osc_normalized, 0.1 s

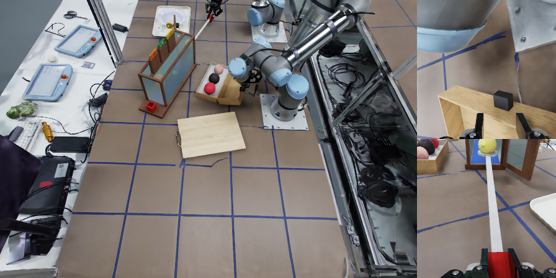R 438 -400 74, 35 79 -51, 92 -38 3, 25. L 230 265 137, -31 -53 -79, 12 80 -59, 37. Camera 457 1128 1017, -2 -49 -87, -100 -2 4

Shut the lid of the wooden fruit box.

[0.000, 0.000, 0.000, 0.000, 0.000, 0.000, 0.99, 0.001, -0.002, 0.002, -0.002, -0.004, 0.000, 0.13]
